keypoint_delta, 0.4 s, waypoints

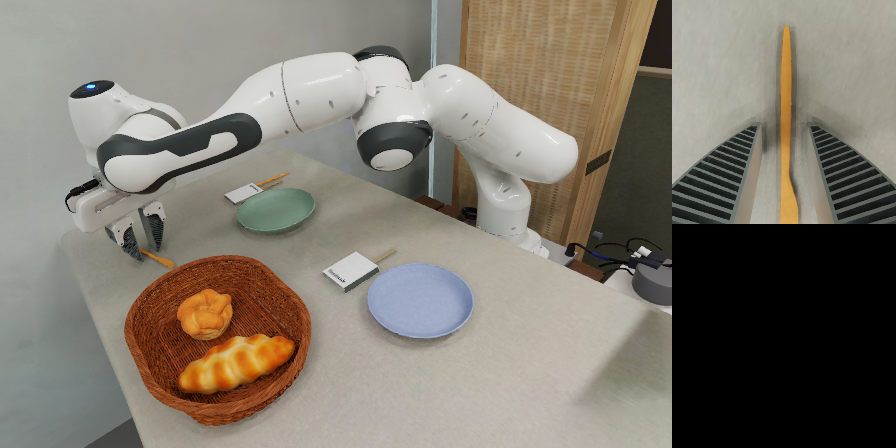R -482 498 710, -19 97 14, 58 0 81, 35. Camera 514, -6 56 83, 99 11 0

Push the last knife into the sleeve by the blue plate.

R502500498502500508497500499
